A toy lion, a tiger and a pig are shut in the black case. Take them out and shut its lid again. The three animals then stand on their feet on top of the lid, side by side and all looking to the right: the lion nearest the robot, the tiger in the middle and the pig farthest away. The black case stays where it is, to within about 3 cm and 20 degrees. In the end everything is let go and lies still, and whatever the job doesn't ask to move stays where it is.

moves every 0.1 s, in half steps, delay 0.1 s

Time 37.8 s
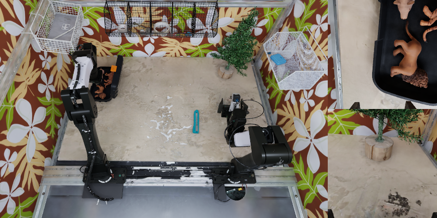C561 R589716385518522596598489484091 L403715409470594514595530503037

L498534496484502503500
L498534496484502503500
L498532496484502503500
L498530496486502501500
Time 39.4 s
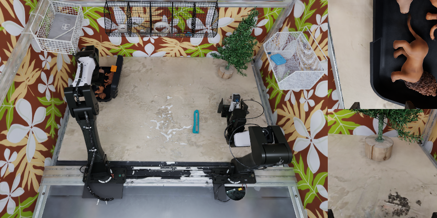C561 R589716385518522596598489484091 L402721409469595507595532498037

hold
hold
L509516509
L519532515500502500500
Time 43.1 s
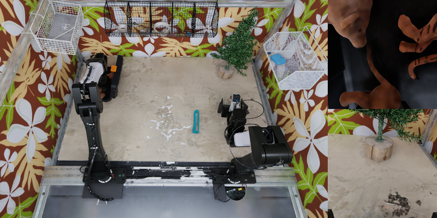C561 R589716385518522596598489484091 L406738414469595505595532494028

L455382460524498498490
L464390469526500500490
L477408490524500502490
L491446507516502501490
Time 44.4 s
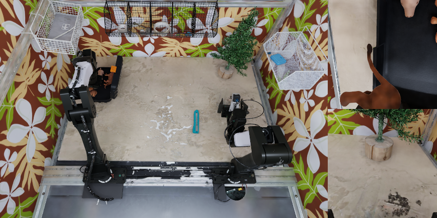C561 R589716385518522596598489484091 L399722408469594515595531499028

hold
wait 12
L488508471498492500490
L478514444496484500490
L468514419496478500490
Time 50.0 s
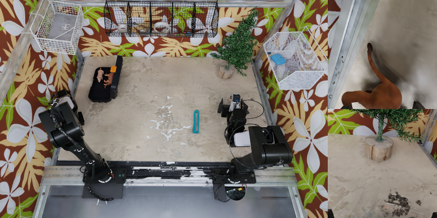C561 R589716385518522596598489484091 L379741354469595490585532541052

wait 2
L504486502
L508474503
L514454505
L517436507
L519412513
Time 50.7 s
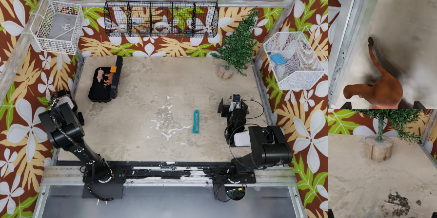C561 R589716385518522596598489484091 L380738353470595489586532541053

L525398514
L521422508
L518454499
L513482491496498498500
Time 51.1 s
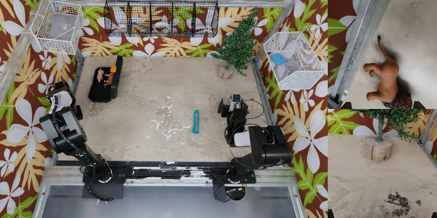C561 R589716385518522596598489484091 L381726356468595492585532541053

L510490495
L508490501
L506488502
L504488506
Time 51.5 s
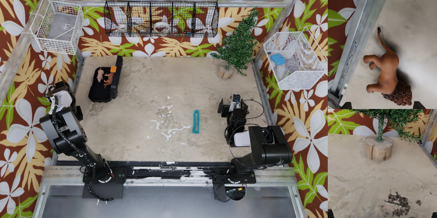C561 R589716385518522596598489484091 L383726355470595489586532541053

L502488506
L500492506
L500494504
L498498502
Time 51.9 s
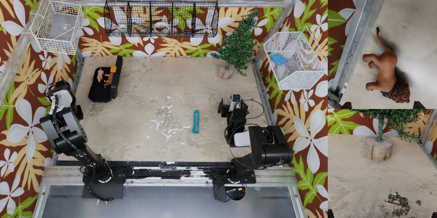C561 R589716385518522596598489484091 L383725355469595490585532541053

hold
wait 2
L510502529504508496500
L520502558509516493500
L530506581513522487500
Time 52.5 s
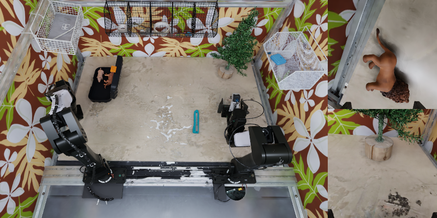C561 R589716385518522596598489484091 L383723358469595493586532540053

L535518589513528483486
L539528587512530479486
L539528589512530479492
L539524595516532479500
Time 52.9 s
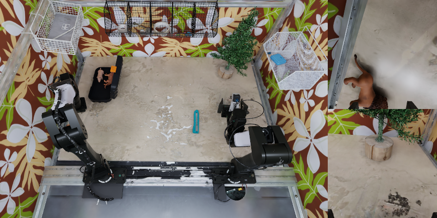C561 R589716385518522596598489484091 L388723371474597503592523531040

L541524597516532479500
L541524595515532481500
L541524597515534481500
L541524597516534479500
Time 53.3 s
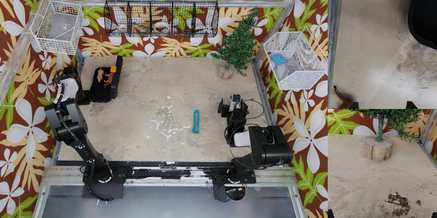C561 R589716385518522596598489484091 L393724384482597513597515520040

L539524591515532481500
L531524569511526485500
L530524558509524485500
L526522552509522487500
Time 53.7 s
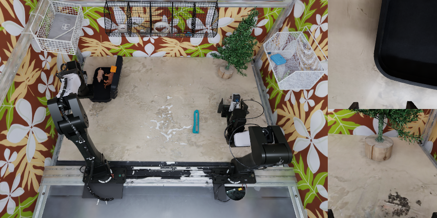C561 R589716385518522596598489484091 L397725395490597521599508510040

L524522552509520487500
L525524546507518488500
L523524542507516488500
L519522538505516490500
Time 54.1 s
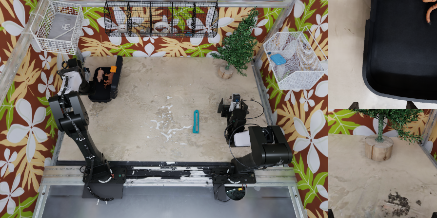C561 R589716385518522596598489484091 L399725400494597525600505504040

L517522533505514490500
L516522531505514492500
L518524529505514492500
L518524529505514492500
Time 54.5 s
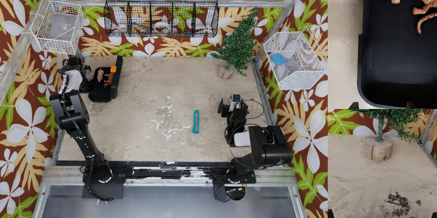C561 R589716385518522596598489484091 L400725403497596527600503501040

L514524525503512492500
L511522519503510492500
L509522515502508494500
L509524513500508494500
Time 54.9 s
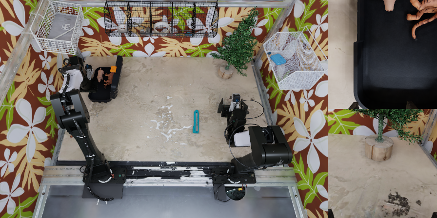C561 R589716385518522596598489484091 L401725405498596528600502499040

L509524513500506494500
L507522511500506496500
L506512506
L504502504
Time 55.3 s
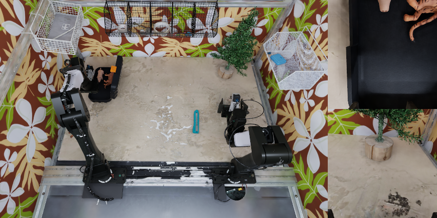C561 R589716385518522596598489484091 L402728406501596528600500497040

L502500502
hold
hold
hold
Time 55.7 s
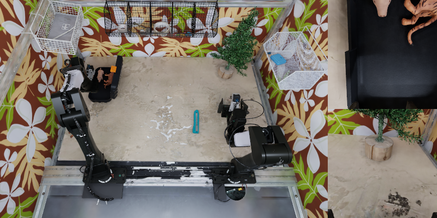C561 R589716385518522596598489484091 L402728407501596529600500496040

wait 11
L498524498
L498548500
L498560504
L495562512
L483542511
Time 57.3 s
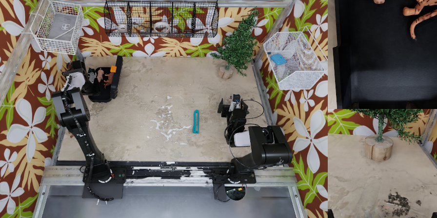C561 R589716385518522596598489484091 L403736405502596526600499496040

L475522506
L468506504
L462502497
L458502493
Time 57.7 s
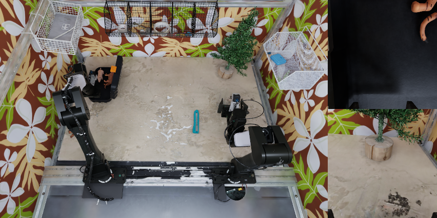C561 R589716385518522596598489484091 L400738405501596527600500496040

L463502491
L467502489
L471502490
L480482496
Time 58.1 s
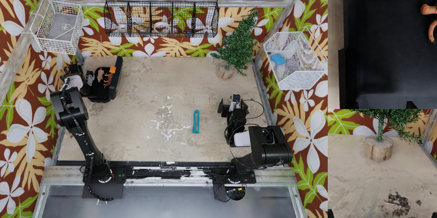C561 R589716385518522596598489484091 L398738406504595530600498494040

L488460505
L488436525502498502500
L489420543510500501500
L498440556520506500500
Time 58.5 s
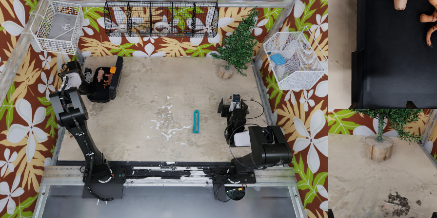C561 R589716385518522596598489484091 L397730409501595532600501494040

L506472553522508498500
L512496547522510496500
L509498543518510497500
L509502541518510497500
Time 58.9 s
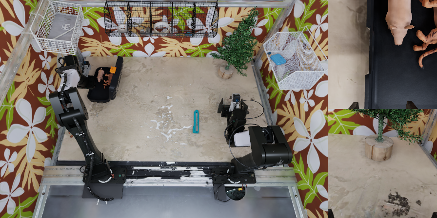C561 R589716385518522596598489484091 L397726415503591541600501492040

L509500541518510497500
L507498541520508498500
L507500537518508499500
L507500535516508499500
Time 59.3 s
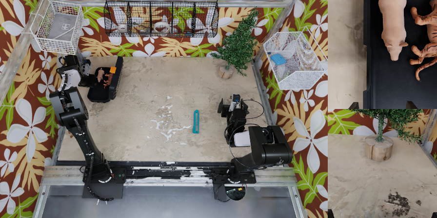C561 R589716385518522596598489484091 L398726419504588547599501489040

L508498533516508499500
L508500533516508499500
L506502529514508499500
L504502524512506499500
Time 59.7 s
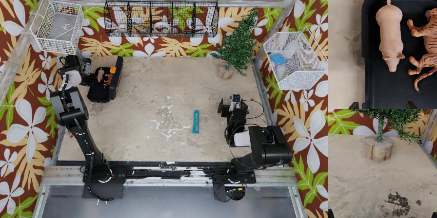C561 R589716385518522596598489484091 L398726422505585552599502487040

L503500518508506499500
L503502514506504498500
L503502512504504498500
L501502512504504498500
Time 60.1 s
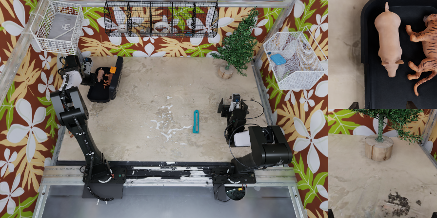C561 R589716385518522596598489484091 L399725423506585553599502486040

L501502512
L501500510
L499494510
L497492508
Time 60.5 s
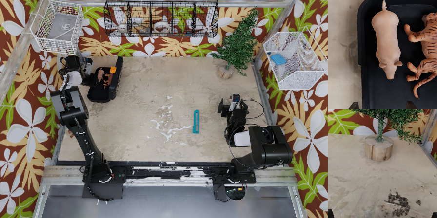C561 R589716385518522596598489484091 L399727423507584553599501485040

L498492506
L498494504
L498494504
L498494502
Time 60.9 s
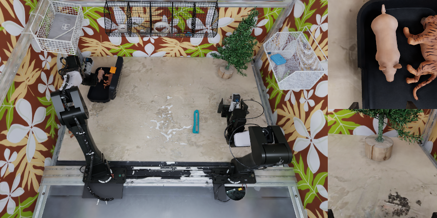C561 R589716385518522596598489484091 L399726424508584554599501484040

L498496502
hold
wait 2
L503504514500496494500
L506506529499492488500
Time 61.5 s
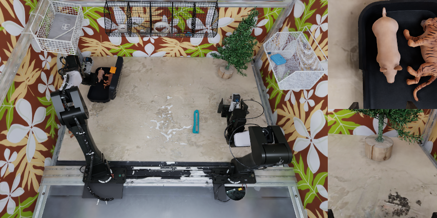C561 R589716385518522596598489484091 L399726425507583555599501484040

L507510539499488482500
L511514537496486478500
L518518531494484473500
L520518532494484473500
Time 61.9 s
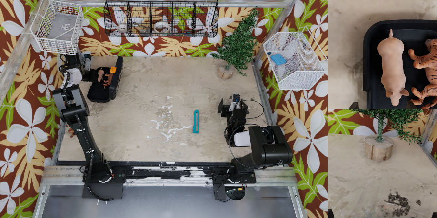C561 R589716385518522596598489484091 L398726433510581557599495489040

L520526532494484473500
L520530532492486477500
L517528519491490481500
L515530511491492487500
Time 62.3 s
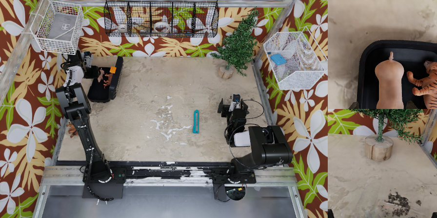C561 R589716385518522596598489484091 L400729440514580558599487494040

L514528503493494491500
L512528505494496494500
L510526505494496494500
L508522507496496496500
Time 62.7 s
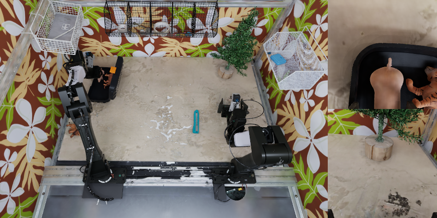C561 R589716385518522596598489484091 L401733441516581556599484495040

L507518509498496496500
L507516509
L507518513
L505514510
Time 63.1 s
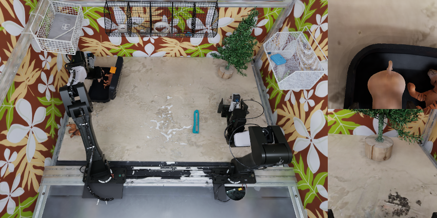C561 R589716385518522596598489484091 L402735442516581556599483495040

L504510506
L502506504
L502504504
L502504504
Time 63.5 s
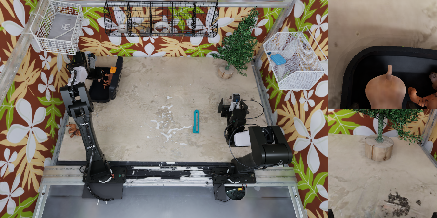C561 R589716385518522596598489484091 L402736443516581556598483496040

L502504502
hold
hold
hold
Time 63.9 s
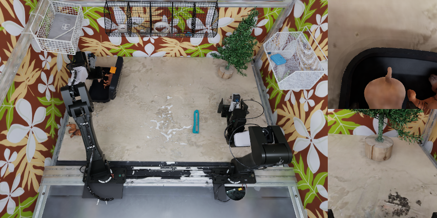C561 R589716385518522596598489484091 L403736443517581556598482497040

hold
L498500500500500500477
L498500500500500500477
L498500498500500502485
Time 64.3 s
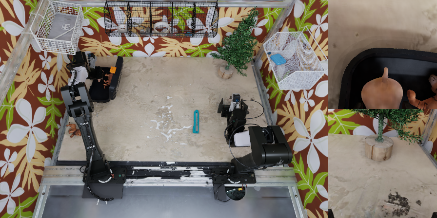C561 R589716385518522596598489484091 L403736443517581556598482497032

L498500498500500500485
L498502498500500500485
L498488494
L499474490
L498462470504500500490
L500452452508500501490
L503438430514502499490
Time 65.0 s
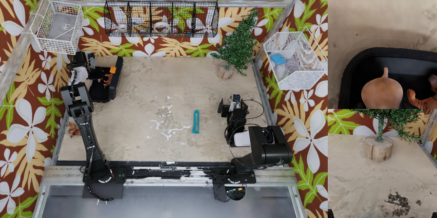C561 R589716385518522596598489484091 L404736441517581557598482497032

L500430422518500499490
L494420427526500500490
L492410445530502500490
L493410463532504502490
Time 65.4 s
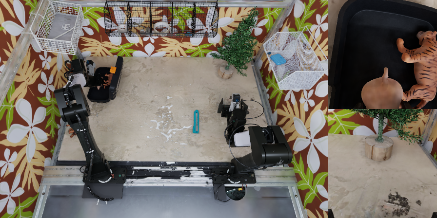C561 R589716385518522596598489484091 L404732426517580558598480498032

L496420474528504502490
L500438474522504502490
L500448472518504501490
L498452476516504503490
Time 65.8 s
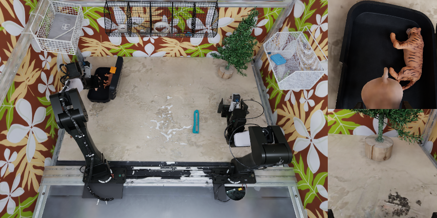C561 R589716385518522596598489484091 L404727421517575564598480497032

L498452480516504503490
L497452482516504503490
L499452482514506503490
L500454480514506503490
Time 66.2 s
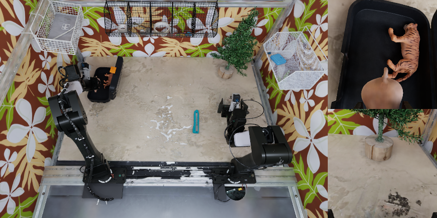C561 R589716385518522596598489484091 L404726418517574565598480497032

L497456482512504503490
L499460486512504503490
L499462492512504503490
L500466494510504503490
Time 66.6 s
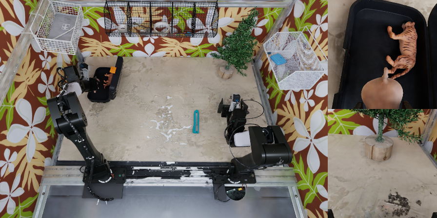C561 R589716385518522596598489484091 L404724417517573566598480496032

L498466494510504503490
L498466494510504503490
L498466494510504503490
L498468496510504503490
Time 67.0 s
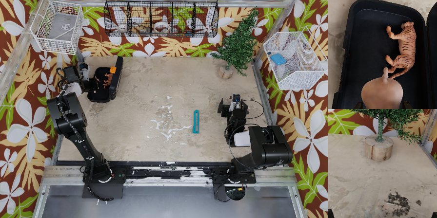C561 R589716385518522596598489484091 L404723416517572567598480496032

L500478500506502502490
L502494500
L502506498
L502508498
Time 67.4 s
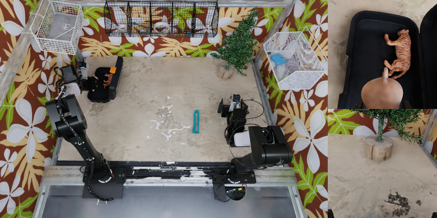C561 R589716385518522596598489484091 L404719416517570569598482494032

L502506500
L502504500
hold
L502504500
L502504500
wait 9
L498498474496484498490
L498494448492470497490
L498490426490458497490
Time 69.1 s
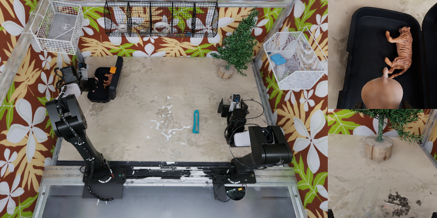C561 R589716385518522596598489484091 L404722412515573567598481500032

L498472428494450500490
L493476431496446500490
L491490429494444498490
L488508425492442497490
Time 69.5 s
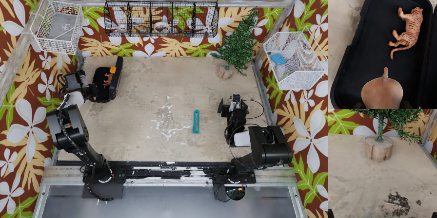C561 R589716385518522596598489484091 L405720399500576565596481522032

L486516425492442497490
L486522425494442500490
L486526425494442500490
L484514451498456502490
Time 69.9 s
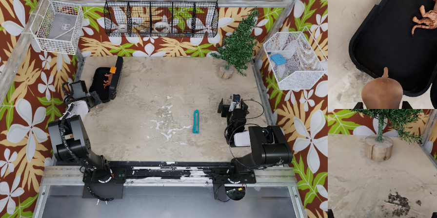C561 R589716385518522596598489484091 L406726386486581558587482546032

L483518461500460502490
L482520469500464502490
L487526465500468502490
L488526477502476502490
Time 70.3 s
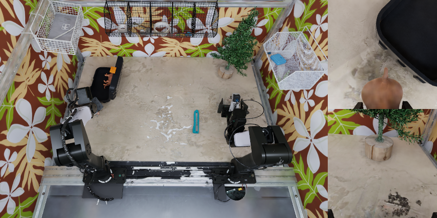C561 R589716385518522596598489484091 L405731380478583551578483560032

L488518493506484504490
L490514503506490504490
L491514507506494504490
L492514503502494504490
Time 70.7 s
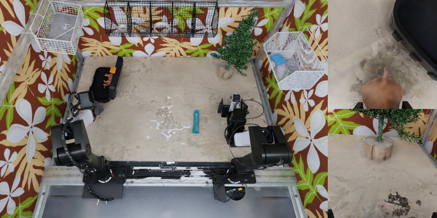C561 R589717385518522596598489484091 L405734379475582552575483564032

L492518499
L494518500
L494522500
L494522498
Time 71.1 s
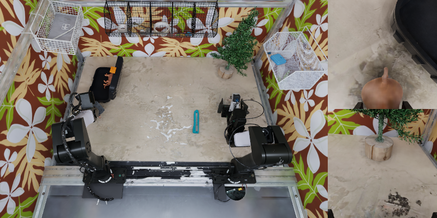C561 R589717385518522596598489484091 L405736379475582552575483564032

L494516500
L494508500
L494504500
L494504498
